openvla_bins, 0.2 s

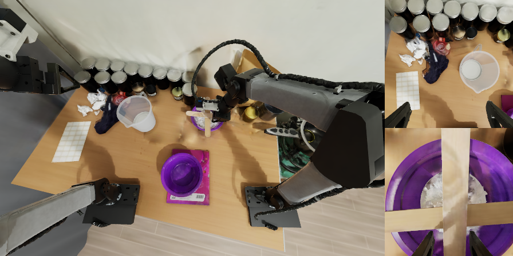R 101 -53 571, -26 33 91, 13 -92 38, 45. L -348 -114 317, 0 -14 99, 100 5 0, 93. Camera 572, 0 -38 -92

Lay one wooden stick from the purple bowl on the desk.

129 129 128 127 128 128 121 128 128 128 128 128 128 255
